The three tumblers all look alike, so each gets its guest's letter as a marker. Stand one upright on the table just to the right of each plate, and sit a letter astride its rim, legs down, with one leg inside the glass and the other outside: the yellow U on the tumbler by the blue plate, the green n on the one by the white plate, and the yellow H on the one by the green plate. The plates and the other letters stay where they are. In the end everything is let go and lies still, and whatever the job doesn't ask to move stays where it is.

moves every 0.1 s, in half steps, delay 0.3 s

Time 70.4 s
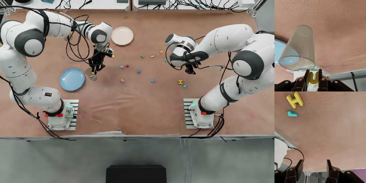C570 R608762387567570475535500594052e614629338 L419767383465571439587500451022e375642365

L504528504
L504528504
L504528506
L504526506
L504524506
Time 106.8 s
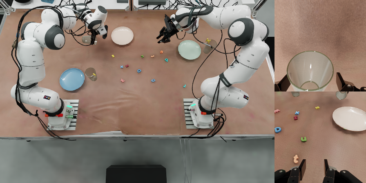C570 R541771461431571486481500598041e633654385 L399792474456590495500494400089e381668387

L498496540514502541500
L498492540515502533500
L500490540515502523500
L498486540515502515500
L492478540516502511500
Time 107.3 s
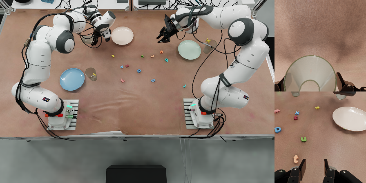C570 R541771461431571486481500598041e633654385 L398795474440579494502493400089e389677390

L488476540516502511500
L491476536514502511500
L497480526512502508500
L501488516508502506500
L504498506
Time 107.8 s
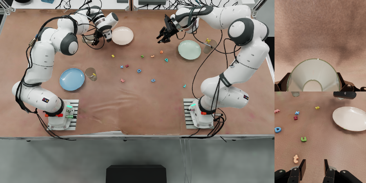C570 R541771461431571486481500598041e633654385 L398795476435576496501496400089e392681390

hold
L498504500
L496504500
L496500502
hold
